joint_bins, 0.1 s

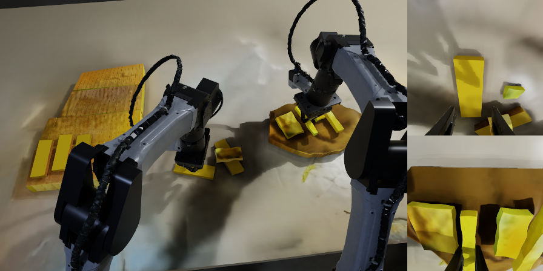R joints -9 132 118 -75 0 -23, 448 -316 67, 1 0 -100, 26 -97 0, 15. L joints -34 128 107 -68 1 -106, 363 4 48, 1 -3 -100, 95 -31 2, 45. Camera 23 22 707, 53 -6 -84, -12 -99 0

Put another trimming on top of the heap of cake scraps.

128 128 127 128 128 128 38 128 128 128 128 128 128 122
